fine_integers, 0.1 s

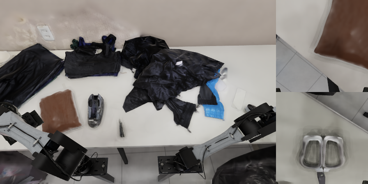R 164 -678 53, 0 -1 -100, -51 86 -1, 92. L 135 445 194, 25 21 -95, 67 -75 1, 91. Camera -120 -30 865, 54 0 -84, -2 -100 -1
16432,-67758,5271,8233,-30284,156,9164,13461,44452,19387,-27993,-10685,-4704,9080

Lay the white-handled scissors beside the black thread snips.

16262,-67977,2995,7991,-30427,-316,9220,13464,44458,19400,-28001,-10689,-4693,9220
